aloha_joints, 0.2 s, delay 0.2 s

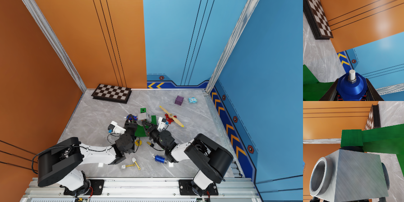R joints 44 96 24 72 1 90, 305 -12 153, 73 68 -3, -3 -1 -100, 10. L joints -58 96 36 65 -63 -69, 323 71 190, 100 8 1, 2 -35 94, 39. Camera -54 -64 796, 64 1 -77, 0 -100 -1
[-1.018, 1.670, 0.620, 1.141, -1.100, -1.200, 0.41, 0.770, 1.676, 0.423, 1.249, 0.018, 1.579, 0.11]

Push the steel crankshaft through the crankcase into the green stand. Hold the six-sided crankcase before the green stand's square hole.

[-1.006, 1.660, 0.604, 1.146, -1.073, -1.203, 0.00, 0.774, 1.680, 0.427, 1.249, 0.022, 1.579, 0.00]
